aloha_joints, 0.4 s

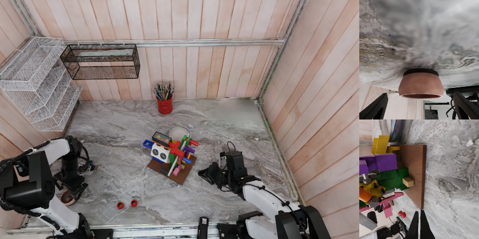R joints 12 61 18 0 -36 56, 230 -155 59, 41 70 -59, -29 -51 -81, 1. L joints 13 96 56 -70 -20 39, 167 408 42, -43 25 -87, -50 -87 0, 89. Camera -115 -55 858, 63 -1 -77, -3 -100 -1
[0.234, 1.667, 0.981, -1.219, -0.347, 0.675, 0.82, 0.211, 1.068, 0.321, -0.001, -0.625, 0.973, 0.01]

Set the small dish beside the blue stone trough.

[0.257, 1.668, 0.934, -1.163, -0.353, 0.710, 0.83, 0.211, 1.068, 0.321, -0.001, -0.625, 0.973, 0.02]
